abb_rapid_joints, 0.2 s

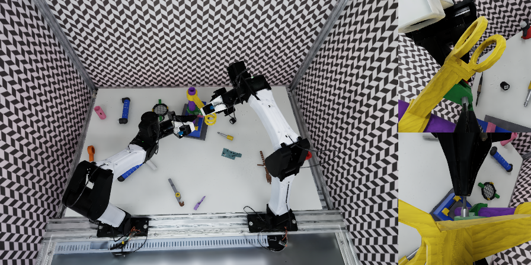R joints 20 116 125 -72 -35 -100, 404 -52 258, 13 65 -75, 75 43 51, 15. L joints -25 91 50 38 36 52, 371 15 251, 47 -88 -5, -60 -27 -75, 3. Camera -92 19 943, 49 -3 -87, -3 -100 2
T_ROB_R: MoveAbsJ [20.3,116.3,124.9,-72.4,-34.6,-99.6], vmax, fine, tool0;
T_ROB_R: g_MoveTo 15.2;
T_ROB_L: MoveAbsJ [-25.4,91.5,49.7,38.1,36.2,51.7], vmax, fine, tool0;
T_ROB_L: g_MoveTo 2.7;

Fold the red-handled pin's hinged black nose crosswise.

T_ROB_R: MoveAbsJ [20.3,116.6,124.9,-72.6,-34.8,-99.5], vmax, fine, tool0;
T_ROB_R: g_MoveTo 0.0;
T_ROB_L: MoveAbsJ [-25.2,91.5,49.8,37.0,35.9,52.2], vmax, fine, tool0;
T_ROB_L: g_MoveTo 17.7;
